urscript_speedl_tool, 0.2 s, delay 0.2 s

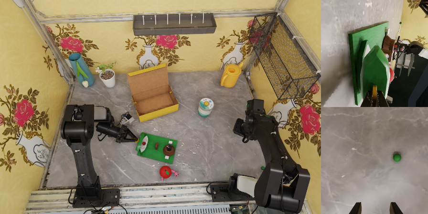R 374 810 384, 12 95 29, 90 2 -44, 32. L -145 875 379, 91 34 -24, 33 -94 -8, 4. Camera 919, -1 84 55, 100 2 0

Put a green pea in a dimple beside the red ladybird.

speedl(in_tool([0.004, 0.022, 0.044, -0.05, -0.01, 0.05]), a=5) # right
rq_move(162) # right
speedl(in_tool([0.000, 0.000, 0.000, 0.00, 0.00, 0.00]), a=5) # left
rq_move(255) # left
